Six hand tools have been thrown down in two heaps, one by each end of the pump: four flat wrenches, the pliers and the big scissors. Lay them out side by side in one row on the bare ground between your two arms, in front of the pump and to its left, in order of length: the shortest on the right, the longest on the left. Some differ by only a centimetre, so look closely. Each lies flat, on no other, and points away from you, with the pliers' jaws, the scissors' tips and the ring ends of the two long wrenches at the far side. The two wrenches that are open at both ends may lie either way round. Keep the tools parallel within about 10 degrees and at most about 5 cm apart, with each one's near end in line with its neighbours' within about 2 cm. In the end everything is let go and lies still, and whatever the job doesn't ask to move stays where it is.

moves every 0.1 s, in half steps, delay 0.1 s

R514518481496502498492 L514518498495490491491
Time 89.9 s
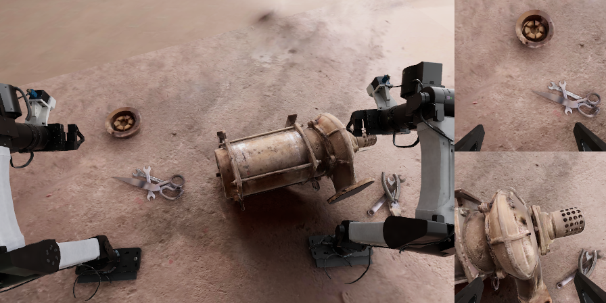C560 R597638350494589545600503507095 L384635338495587549600501508095

R528538461490506495492 L526538497492480483491
R529538459490504495500 L528538497490480481495
R533534453493504493491 L527536495492474481490
R535534451495502491491 L527528495494470481490
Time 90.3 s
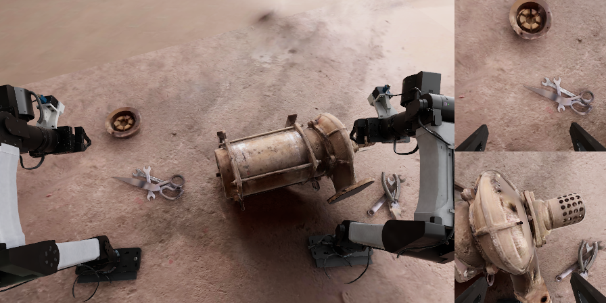C560 R600644345496592539600502503083 L388641338499590544599493515083

R536540447491504491495 L531534495492470481495
R540540444489502489491 L531536493492468483491
R546540445489502489491 L529536495492466483491
R546538447489502489495 L527534493492466485494
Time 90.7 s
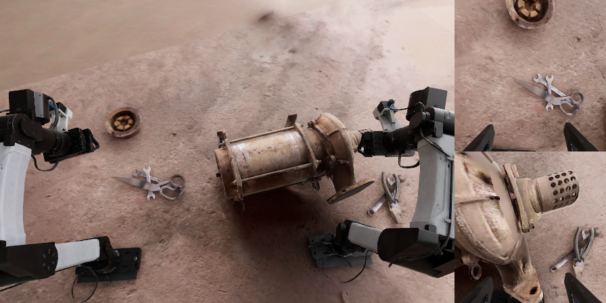C560 R607652336501594534600500499070 L394649337503593537595485528069

R552530445487502489491 L527534493492464485490
R560520448487500489491 L527536495489462487490
R560516448487500489495 L525534495489464487494
R562516450483498492494 L525536495489464489490
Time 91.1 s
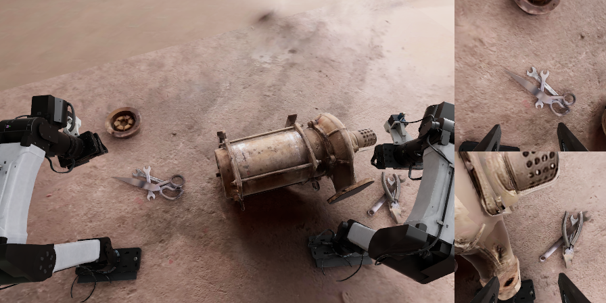C560 R617656328508596528600494492062 L400655336506595531588481543060

R565518453481496494494 L527542495487462489490
R563518458480498498500 L527544495485464490495
R566522465480496500500 L527546495485462492500
R567522471482496500500 L527548495483460494500
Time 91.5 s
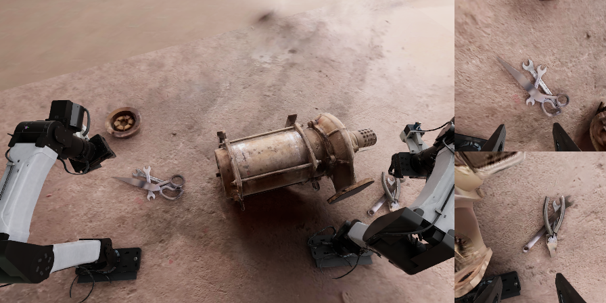C560 R628660322509598519599492489056 L405662335507596526580479557051

R567520475484496500500 L525546495485462494500
R564532481486498501500 L523548494482460496500
R560542484488498503500 L523550494482460496500
R554546488490498503500 L523546492484462498500
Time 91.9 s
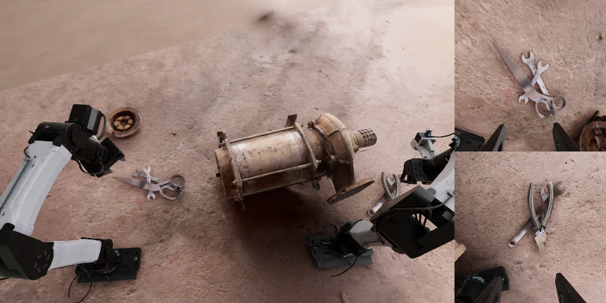C560 R639665319508599511599493488056 L410669335507598519568481571051

R541564488489500507500 L525548493482460500500
R527578489487500509500 L525548493482460500500
R519578490487500511500 L523548492484460502500
R513578493489502509500 L521550488483460504500
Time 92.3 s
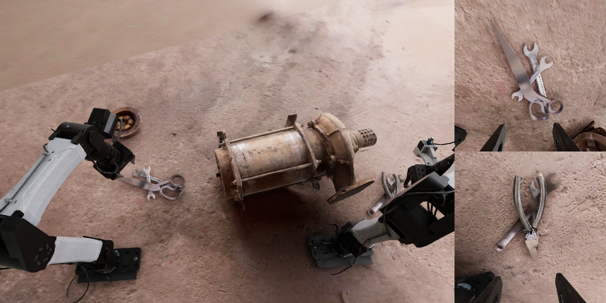C560 R645677317504600505599497487056 L415676335507599512556486582051

R511572495491502507500 L519544490485462504500
R507566495491504507500 L515540490485466506500
R505556494491504507500 L509536491485470506500
R503536494493504505500 L503524490489478507500
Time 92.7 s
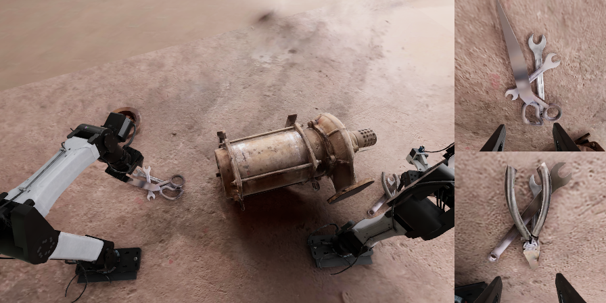C560 R647687318501600502599499486056 L420682334506600507543491590051

R499520494496504504500 L501524488489480507500
R497508492 L501526486489482507500
R493506491496502504500 L504528484487482509500
R491506489495502506500 L502528484487484509500
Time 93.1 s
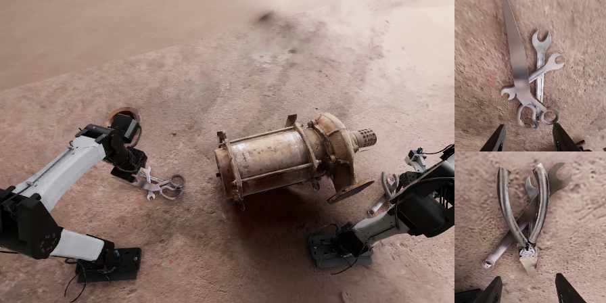C560 R648689318502600502599498486056 L422685334505600505535493593051

R489506489495502506500 L499524486489484509500
R489504489495502506500 L498522486489484509500
R489504491495502506500 L498522484489486509500
R491502493 L498522484489488509500
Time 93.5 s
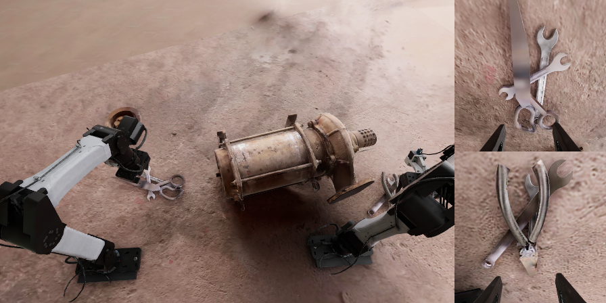C560 R647689318501600501599499485056 L423688334504600503529496596051

R494502495 L496518483491490509500
R496502498 L492512485491494509500
L490508485491496507500
L490508485491498507500
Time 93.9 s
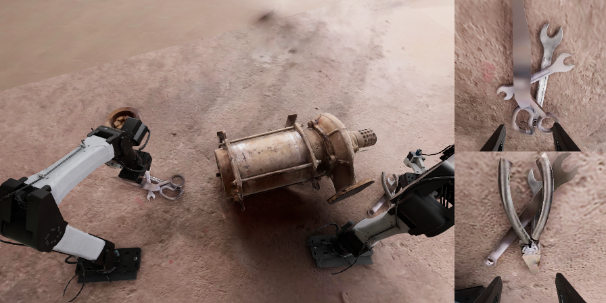C560 R647690317499600500599501485056 L424689334504600502526497596051

L490506485491498507500
L490506485491498507500
L490506485493498507500
L492502485493498505500
L493500487496500504500
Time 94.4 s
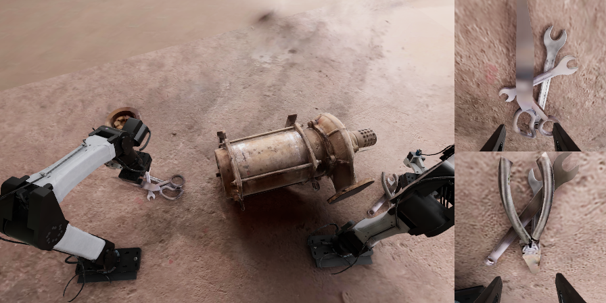C560 R647690317499600500599501485056 L423690334501600500525499597051

L497500492
L499500494
hold
hold
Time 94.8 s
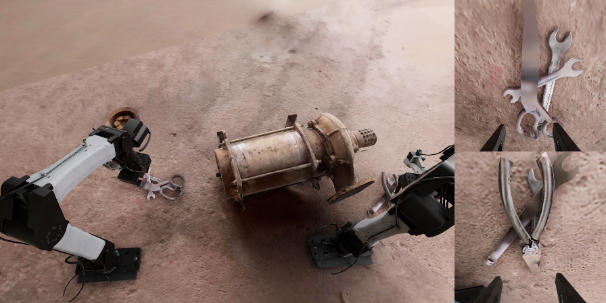C560 R647690317499600500599501485056 L423690332500600499525501597051

hold
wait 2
R502528498506500501500 L506528501502500500500
R502550496508498501500 L508550501504500500500
R504556498510498501500 L510554503506500501500
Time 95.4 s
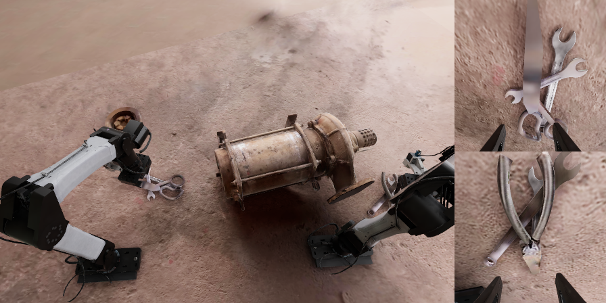C560 R646692316498600499599501484056 L423692331500600497526503597051

R511548509514496498500 L510550515510500499500
R518538518517494494500 L511542525512498497500
R516534520517494494500 L510540523512498497500
R514528520515494496500 L508534523510498497500
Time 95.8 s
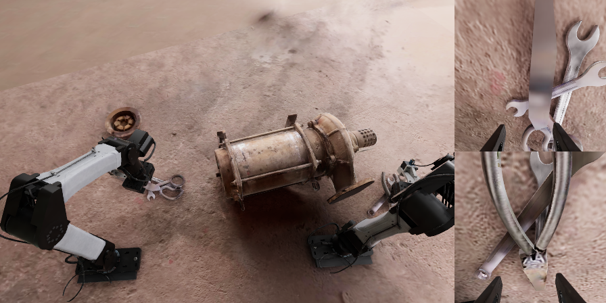C560 R645701314497600501599503483056 L423701329499600498526502596051

R512520517512494497500 L508524521508498499500
R512516517510494497500 L508520521508498499500
R510514515508496497500 L506520519506498499500
R507516513508496497500 L504522515
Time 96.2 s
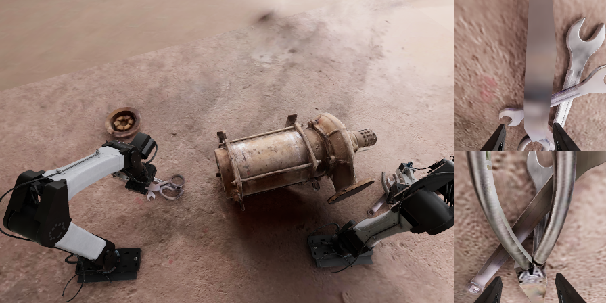C560 R646705315498600504599503484056 L424704330499600500526500596051

R505516513508496499500 L503522512
R505516513508496499500 L503522512
R507510513506496499500 L503516512
R507506513506496499500 L502510514
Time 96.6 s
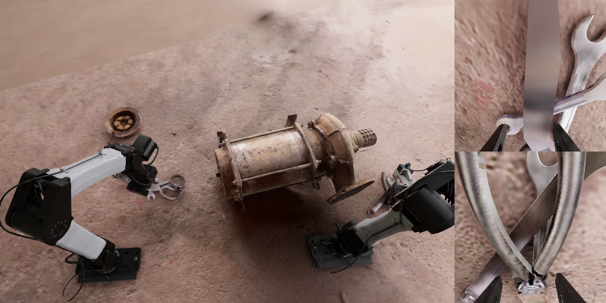C560 R646707315498600504599503484056 L424707330499600500526500596051

R505500511506496499500 L503506512
R505500511506496499500 L503504512
R503498510506496499500 L503504510
R503500510506496499500 L501504510
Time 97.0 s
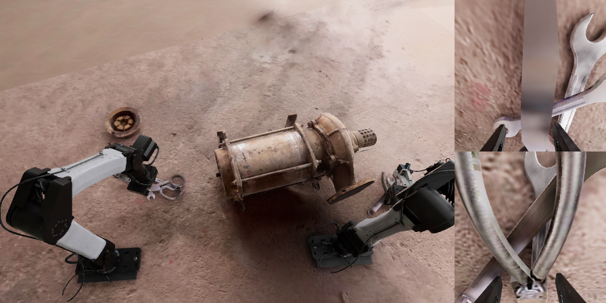C560 R647707315498600505599502485056 L424707331500600501526500596051

R501500508506496499500 L501504508
R501498506 L501502506
L500500504
hold
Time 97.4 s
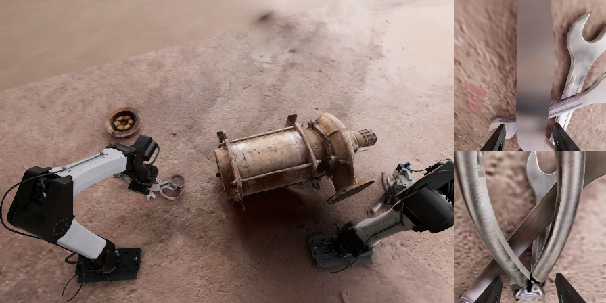C560 R647708316498600506599502486056 L424708332500600502526498597051

hold
hold
R500498502500502500460 L500500500500500500460
R500498502500502500460 L500500500500500500460
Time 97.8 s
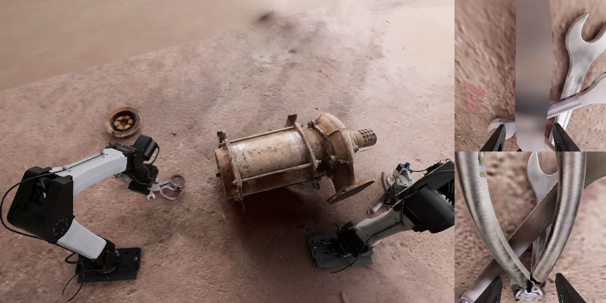C560 R646708316497600507599503487038 L424708332500600502526498597033

R502498500500502500462 L500500500500500500467
R504498500500502498467 L500500498500502500475
R504498500500500498467 L500500498500502500475
R502498500500500498467 L500500498500500500475
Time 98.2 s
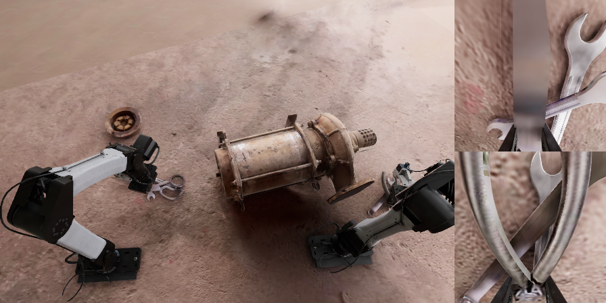C560 R646708316497600507599503486033 L424708332500600502526498597026

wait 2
R502482500 L498486498
R502464500 L498472500
R504428500498500498490 L498444498
R506394501 L500416498498502500490
R510368503496502496490 L506386505498502498490
R504360498492502497490 L509366513503502494490
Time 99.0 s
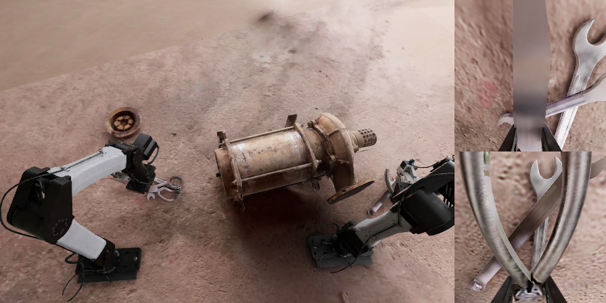C560 R648697317499600508599502486033 L423702331497600497526503597026

R491374491490502501490 L509394509503500494490
R481390486487500505490 L504430496
R478408482487500505490 L499462486
R480432484489500505490 L501470490
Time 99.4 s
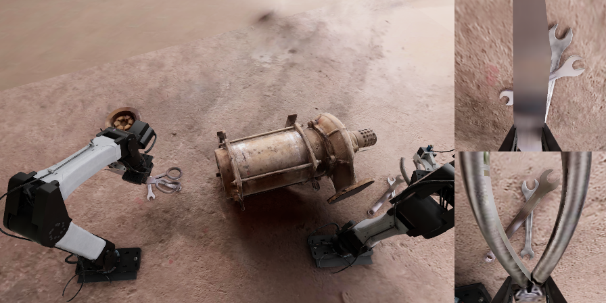C560 R649680317500600505599501486033 L424693332497600497526504597026

R485442486492500503490 L506472501505502492490
R487448489492500501490 L508472505507502493490
R493446491492500499490 L509472507507502493490
R494450495494500499490 L509476507507500493490
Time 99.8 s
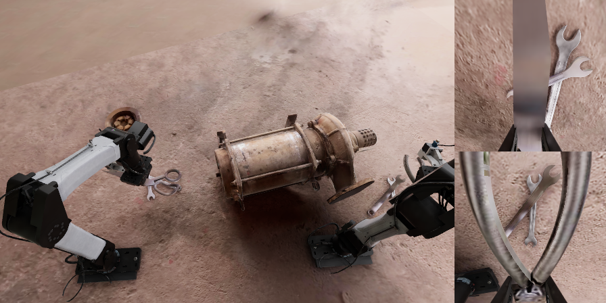C560 R648673317499600503599502486033 L423691331497600497526504597026

R497458494 L507486507505500494490
R495466493494500501490 L504496504
R497470494494500501490
R498472496494500499490
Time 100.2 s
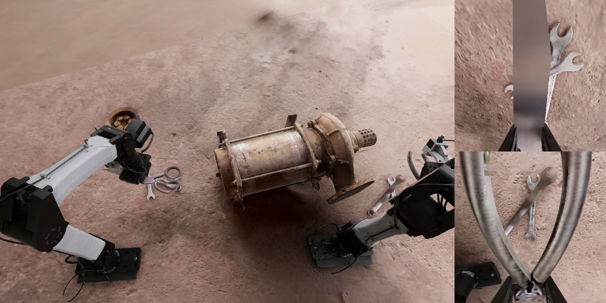C560 R647668316499600503599501486033 L424689332500600499526501597026

R500472498494500499490
R500478498
R500484498
R500488496
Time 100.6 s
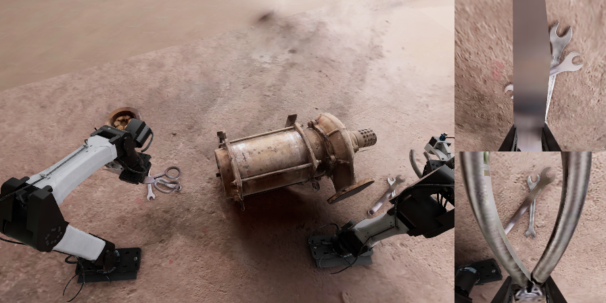C560 R647666316500600502599501486033 L424689332500600499526501597026

R500490496
R502490498
R502492500
R500496500
